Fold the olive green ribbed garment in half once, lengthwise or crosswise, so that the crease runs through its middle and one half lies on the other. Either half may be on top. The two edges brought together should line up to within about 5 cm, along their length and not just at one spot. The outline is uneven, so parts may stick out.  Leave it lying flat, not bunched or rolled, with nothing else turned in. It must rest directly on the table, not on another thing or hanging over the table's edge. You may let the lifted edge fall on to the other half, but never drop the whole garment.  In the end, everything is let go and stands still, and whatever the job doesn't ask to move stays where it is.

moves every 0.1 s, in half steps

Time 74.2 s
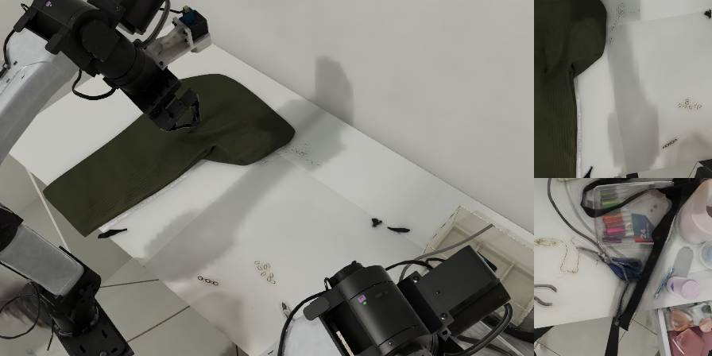C552 R545669320534589530565500424095 L468665413537587532563502423095

L483514502496490499500
L466526501492478497500
L438546502485462493491
L418550504484448488491
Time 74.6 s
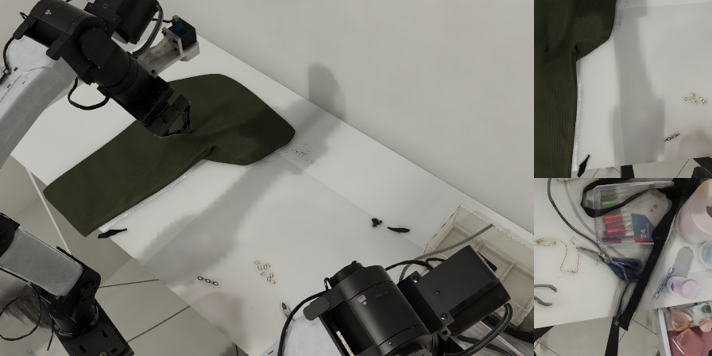C552 R545669320534589530565500424095 L463671413533589530570499428091

L407556505482440484488
L408562504481436482493
L409566505479436481489
L411566506480436480493
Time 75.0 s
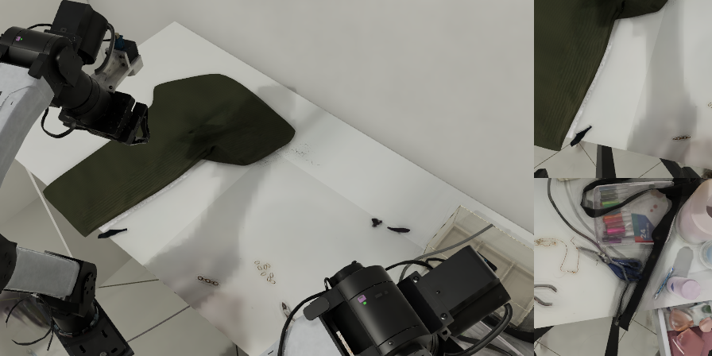C552 R545669320534589530565500424095 L443684413524592530592488463075

L413566508480436480489
L413566508482436481493
L414566509482438481490
L411568509482438481493
